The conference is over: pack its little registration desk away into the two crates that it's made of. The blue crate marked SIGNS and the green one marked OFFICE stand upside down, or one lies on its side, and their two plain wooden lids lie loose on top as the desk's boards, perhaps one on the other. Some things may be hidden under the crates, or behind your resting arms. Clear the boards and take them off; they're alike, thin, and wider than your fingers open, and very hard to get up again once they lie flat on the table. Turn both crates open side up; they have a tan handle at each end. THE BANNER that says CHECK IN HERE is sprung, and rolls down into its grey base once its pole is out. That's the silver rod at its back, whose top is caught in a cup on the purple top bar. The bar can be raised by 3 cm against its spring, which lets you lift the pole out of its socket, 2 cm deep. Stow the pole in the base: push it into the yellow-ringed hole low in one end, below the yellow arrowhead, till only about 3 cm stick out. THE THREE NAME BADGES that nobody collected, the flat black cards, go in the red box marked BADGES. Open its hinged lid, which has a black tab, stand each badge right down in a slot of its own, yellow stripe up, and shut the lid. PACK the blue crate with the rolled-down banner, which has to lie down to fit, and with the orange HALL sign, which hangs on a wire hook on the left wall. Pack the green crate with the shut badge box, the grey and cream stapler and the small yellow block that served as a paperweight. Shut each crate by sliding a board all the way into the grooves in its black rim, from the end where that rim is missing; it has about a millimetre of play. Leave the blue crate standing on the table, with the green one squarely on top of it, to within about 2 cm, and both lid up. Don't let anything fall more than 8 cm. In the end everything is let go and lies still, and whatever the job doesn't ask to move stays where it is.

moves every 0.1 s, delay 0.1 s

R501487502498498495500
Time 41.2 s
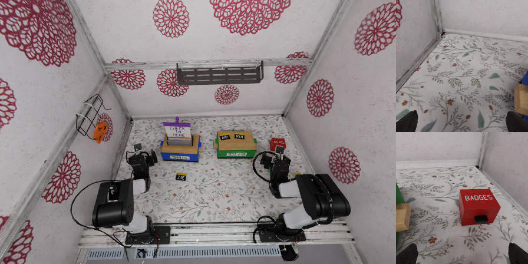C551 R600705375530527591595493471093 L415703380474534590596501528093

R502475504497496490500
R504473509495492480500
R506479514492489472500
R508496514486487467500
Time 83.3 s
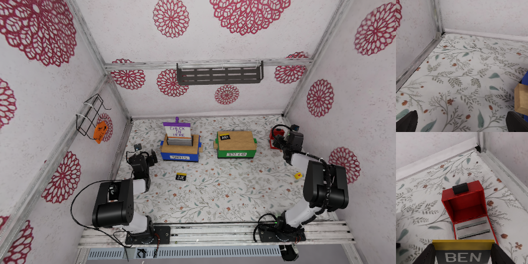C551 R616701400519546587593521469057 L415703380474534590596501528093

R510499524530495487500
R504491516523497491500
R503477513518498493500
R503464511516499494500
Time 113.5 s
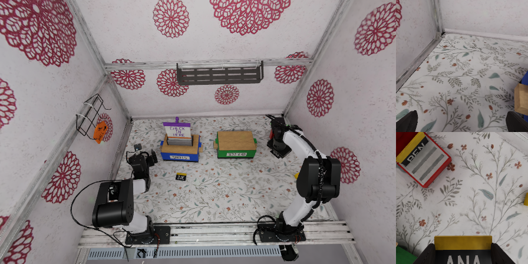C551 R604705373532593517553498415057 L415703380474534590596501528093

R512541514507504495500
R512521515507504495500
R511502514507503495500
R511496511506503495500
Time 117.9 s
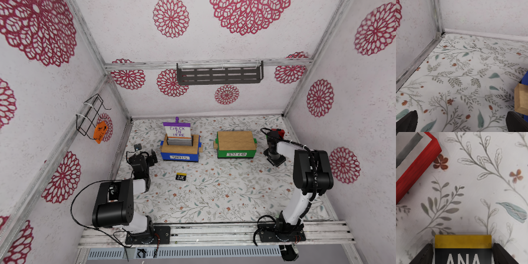C551 R607725376536591522550501413072 L415703380474534590596501528093

hold
hold
hold
R500497499495500507508
R500492500491500514508
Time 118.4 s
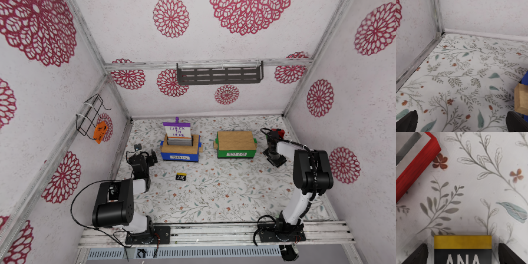C551 R608725376536591521550500413076 L415703380474534590596501528093

R498491502489499520505
R493493500487498524500
R488500494485496527500
R485503491483495529500
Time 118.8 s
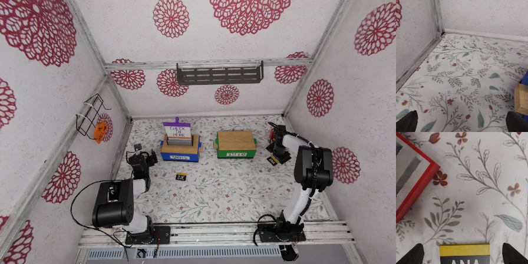C551 R611722379520597512547501412080 L415703380474534590596501528093

R484503490483496529500
R483500490484496530500
R482498490488496523500
R482497489492496516500
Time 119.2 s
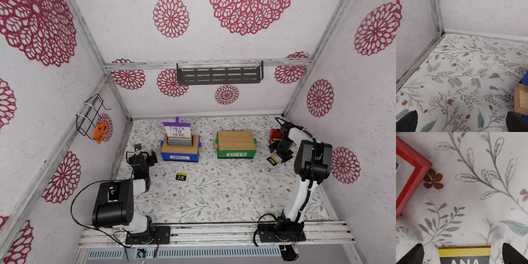C551 R611724379497600498547499412080 L415703380474534590596501528093

R483496490495497510500
R485495495498497508500
R488495498499498506500
R489495500500498505500
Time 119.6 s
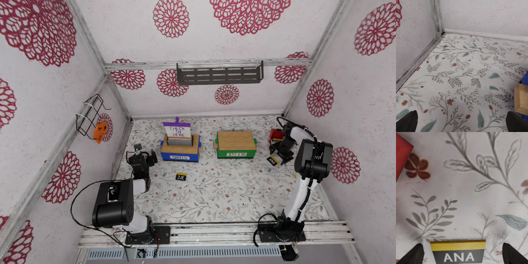C551 R610724376492599494548498412080 L415703380474534590596501528093

R490496500500498505500
R491496501500498504500
R491496501500498504500
R491496501500498504500
R491496501500499504500
R491496501500499504500
R491496501500499504500
R491496501500499504500
R491496501500499504500
R492496501500499504500
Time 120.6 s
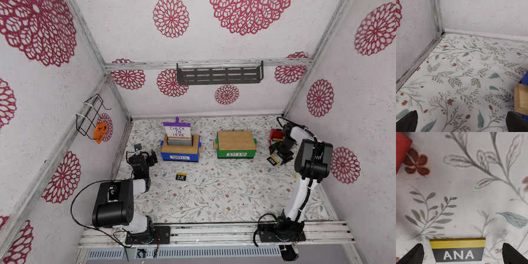C551 R609724376491599493548499412080 L415703380474534590596501528093

R494498501500499503500
R495499500
R497500500
R497500500
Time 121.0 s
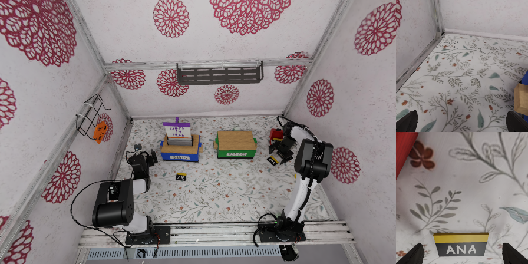C551 R608723376488599493549500413080 L415703380474534590596501528093

R497500500
R498500500
R498500500
R498500500
R498500500
R498503500
R498506500
R498507500
R499510500
R499512500
R499511500
R499509499
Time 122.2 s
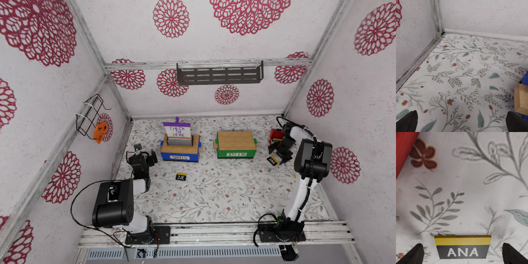C551 R608725377488599493549500413080 L415703380474534590596501528093

R499507499
R499506499
R499506498
R499506498
R499506498
R499506498
R499506498
R499506498
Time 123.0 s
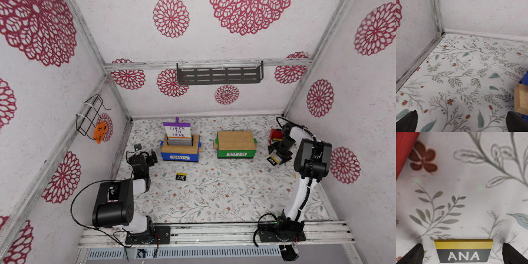C551 R608725377488599494549500413080 L415703380474534590596501528093

R499505498
R499503499
R499502499
R499502499
R499502499500499500495
R499502499500499500495
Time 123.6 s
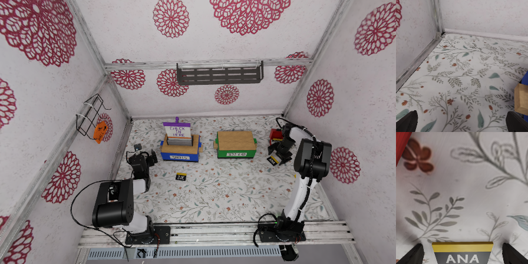C551 R608726377488599493549500413079 L415703380474534590596501528093

R499502499500499500490
R499502499500500500490
R500502499500500500490
R500502500500500500490
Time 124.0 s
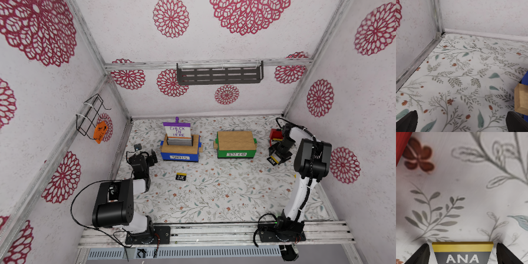C551 R608726377488599493549500413066 L415703380474534590596501528093

R500502499500500500490
R499502500500500500490
R499502499500500500490
R500502499500500500495
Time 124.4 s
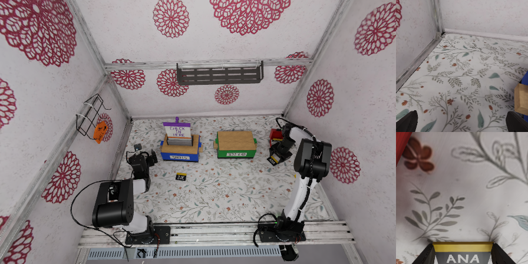C551 R608726376488599493549500413057 L415703380474534590596501528093

R500502499500500500495
R500490499500500500495
R499479499500500500505
R499468499
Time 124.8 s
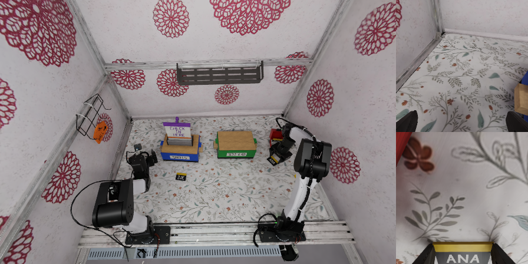C551 R608726376488599493549499413057 L415703380474534590596501528093

R500457500
R500446501
R500438498
R501438500507497496500
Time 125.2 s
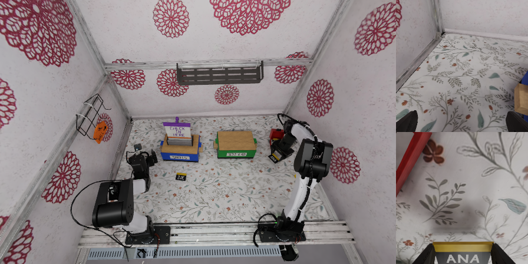C551 R608714378488599493550500413057 L415703380474534590596501528093

R502442501513495492500
R504457506522491487500
R509470513529489482500
R514482522534487479500
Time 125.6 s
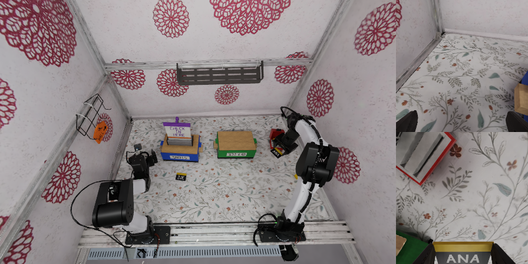C551 R607705377494600506556508417057 L415703380474534590596501528093

R519483534539486477500
R522480542543486475500
R522475546545486474500
R522469549547486474500
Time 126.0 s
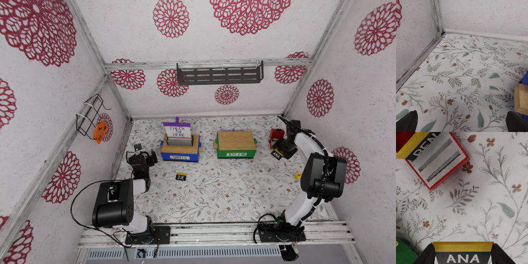C551 R610709379508594533569519430057 L415703380474534590596501528093

R522465551548486474500
R521461551549486474500
R522457550550486473500
R521451549551486473500
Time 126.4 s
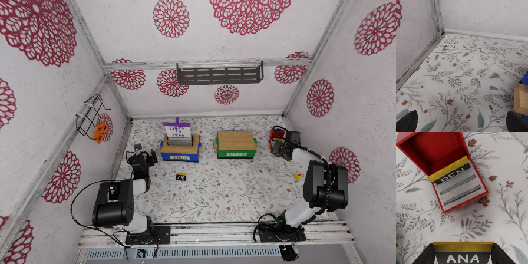C551 R612713386516576563583524450057 L415703380474534590596501528093

R521447548553485474500
R519451546551485475500
R515457540549485476500
R510454530539489481500
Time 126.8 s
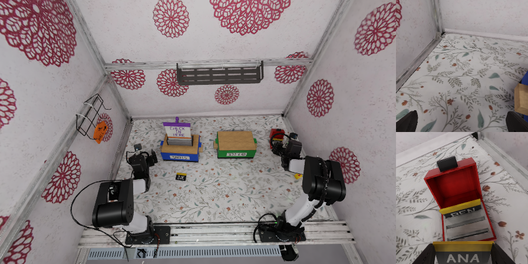C551 R617714396516546587593522471057 L415703380474534590596501528093

R506448521531493486500
R504445514524497490500
R504454510518498493500
R504465506513500495500
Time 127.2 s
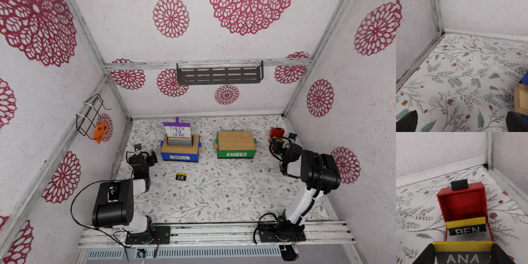C551 R618708400514528595596518480057 L415703380474534590596501528093

R504471505510500496500
R505473504510500497500
R506474504509501497500
R505474504509501497500
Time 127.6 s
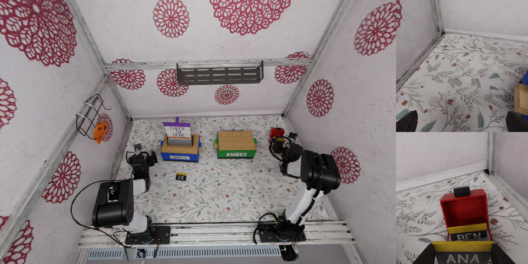C551 R617707401514527595597518481057 L415703380474534590596501528093

R505475504509501498500
R506475503509501498500
R506475503509501498500
R505475503509501498500
R505476503509501498500
R505476503509501498500
R505476503508501498500
R505477503508501498500
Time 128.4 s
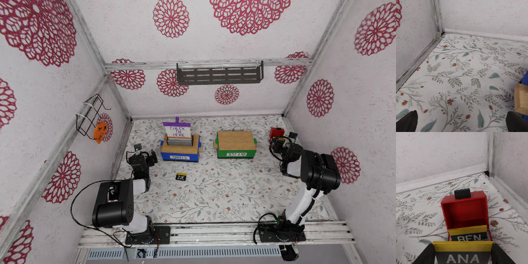C551 R617707401514526596597517481057 L415703380474534590596501528093

R505477503508501498500
R506477503508501498500
R506477503508501498500
R505477503508501498500
R505477503508501498500
R505477503508501498500
R506477503508501498500
R505477503508501498500
R506482507507500499500
R507487511507500499500
R508491515506499499500
R509492516506499500500
R508487514507499499500
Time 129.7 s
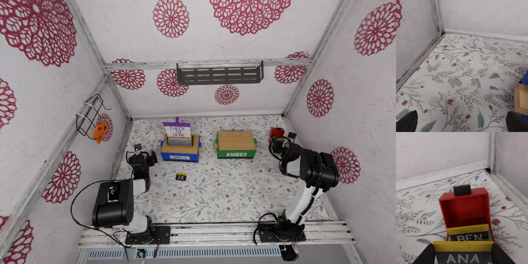C551 R618711403512528595597518482057 L415703380474534590596501528093

R508485511507500499500
R507486509507500499500
R507487509507500499500
R507489508507500499500
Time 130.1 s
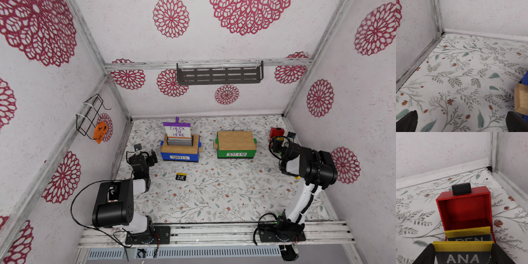C551 R618711405511527595597518483057 L415703380474534590596501528093

R507492506506501499500
R507494504505501499500
R506494503504501500500
R506494503504501500500
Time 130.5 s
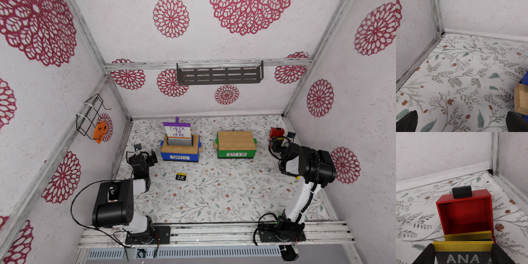C551 R618711405511525596597518484057 L415703380474534590596501528093

R506494503503501500500
R506494503503501500500
R506494502
R506494502
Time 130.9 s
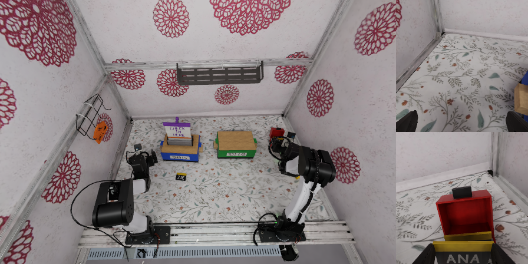C551 R618712405511524596597518484057 L415703380474534590596501528093

R506494502
R506494502
R506494502
R506494502
R505494502
R503494502
R502494502
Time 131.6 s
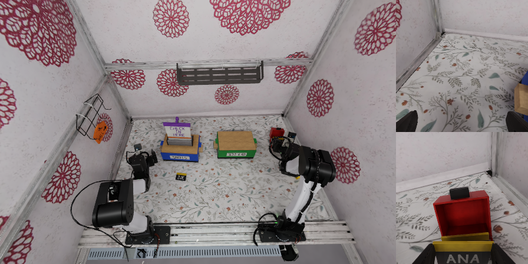C551 R619712406511524596597518484057 L415703380474534590596501528093

R502494502
R502494502
R502494501
R502494501
R502494501
R502494501
R502494501
R501494502
R500494502
R500494502
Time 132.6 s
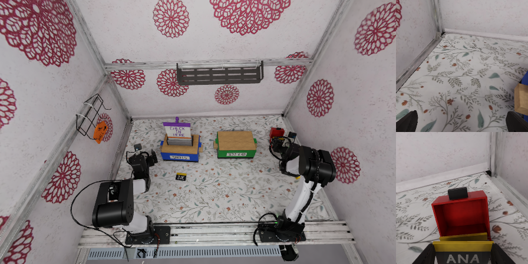C551 R620711406512524596597518484057 L415703380474534590596501527093

R500495501
R500495501
R500496501
R501497502501501500500
R501497502
R501497501
R500498501
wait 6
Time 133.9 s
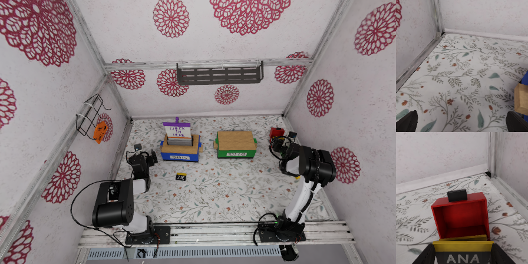C551 R620711406512524596597518483057 L415703380474534590596501527093

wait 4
R500501500500500500500
R500504499498500500500
R499507499497500501500
R499509498496500501500
R499509498496500501500
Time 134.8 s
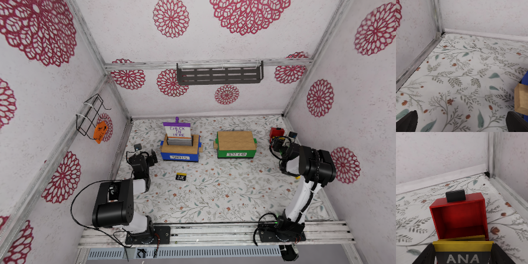C551 R620711406513524596597519482057 L415703380474534590596501527093

R499509498496500501500
R499507498497500501500
R499506499
R499506499
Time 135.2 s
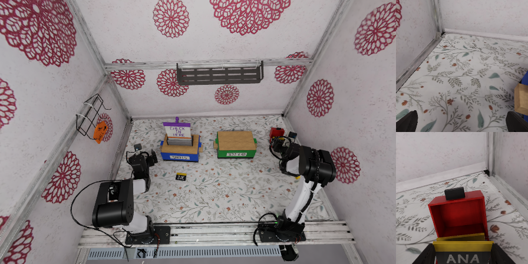C551 R620712406513525596597519482057 L415703380474534590596501527093

R499506499
R499506499
R499506499
R499506498
R499505498
R499505498
R499505498
R499505498
R499505498
R499505498
R499505498
R499504498
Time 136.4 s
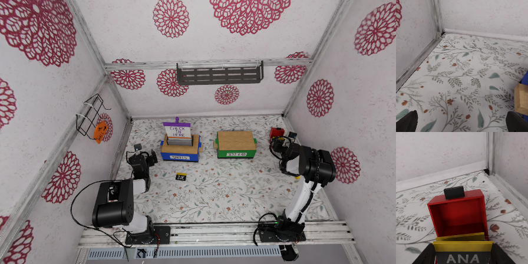C551 R620713406513526596597519482057 L415703380474534590596501527093

R499503499
R499503499
R499502499
R499502499
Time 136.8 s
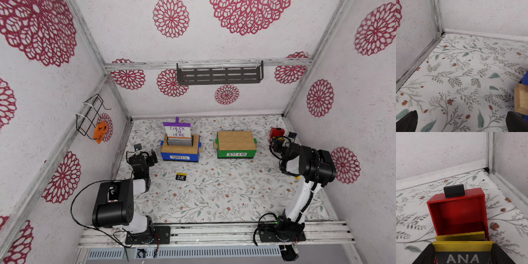C551 R620713406513526596596519482057 L415703380474534590596501527093

R499502499
R499502499
R499502499
R499502499
R499502500499500497500
R499501500498500494500
R500501501498501491500
R500499501498501489500
R500499501499500491500
R501498501500500493500
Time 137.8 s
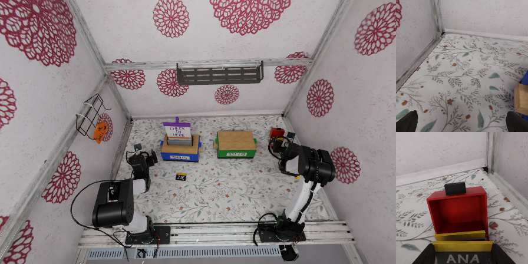C551 R620714406515528595597513481057 L415703380474534590596501527093

R501497501500500495500
R501497501500501496500
R501499500499501495500
R500501500499500494500
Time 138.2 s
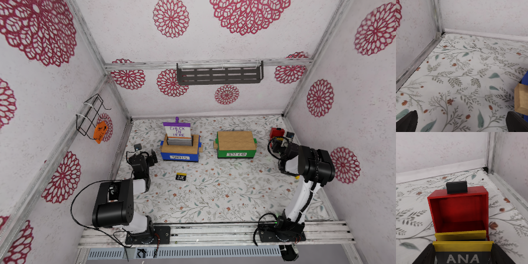C551 R620714406515528595598511481057 L415703380474534590596501527093

R500502500498500494500
R499504500497500494500
R499505500496500494500
R498506500496500495500
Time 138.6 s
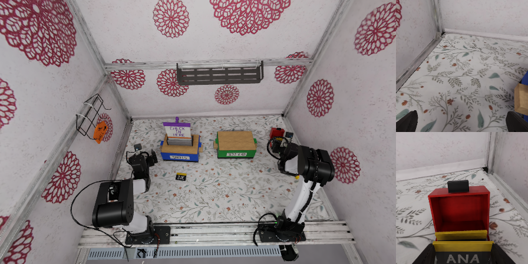C551 R620715406516529594598507481057 L415703380474534590596501527093

R498507500496500495500
R498508500495500496500
R498508500496499497500
R498507500496499498500
